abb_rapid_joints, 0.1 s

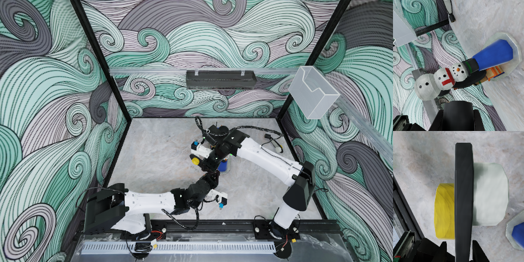R joints 49 101 96 -66 -16 -8, 227 24 191, 0 42 -91, 86 -47 -21, 25. L joints -72 77 32 26 -35 99, 204 -23 168, 78 -57 -26, 1 42 -91, 29. Camera -138 68 869, 66 -1 -75, 0 -100 0
T_ROB_R: MoveAbsJ [48.6,101.1,96.1,-66.1,-16.2,-8.4], vmax, fine, tool0;
T_ROB_R: g_MoveTo 24.7;
T_ROB_L: MoveAbsJ [-71.8,76.8,32.3,25.8,-34.9,99.3], vmax, fine, tool0;
T_ROB_L: g_MoveTo 28.9;

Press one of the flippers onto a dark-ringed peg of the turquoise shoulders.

T_ROB_R: MoveAbsJ [48.3,100.8,96.9,-67.2,-16.3,-8.7], vmax, fine, tool0;
T_ROB_R: g_MoveTo 24.3;
T_ROB_L: g_MoveTo 0.0;
